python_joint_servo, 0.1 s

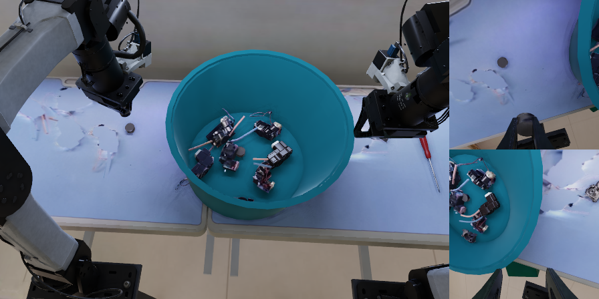R joints 13 83 78 -75 -14 5, 261 -210 177, 9 27 -96, 17 -95 -25, 48. L joints -10 99 89 -80 1 12, 309 253 151, 1 -1 -100, -38 -92 1, 16. Camera -72 7 719, 47 6 -88, 7 -100 -3
right.servo_j([0.227, 1.456, 1.354, -1.312, -0.238, 0.091])
right.gripper.move(0.048)
left.servo_j([-0.181, 1.724, 1.552, -1.391, 0.014, 0.214])
left.gripper.move(0.016)

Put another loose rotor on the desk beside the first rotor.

right.servo_j([0.458, 1.586, 1.425, -1.348, -0.189, 0.431])
right.gripper.move(0.049)
left.servo_j([-0.065, 1.712, 1.342, -1.218, 0.059, 0.399])
left.gripper.move(0.000)
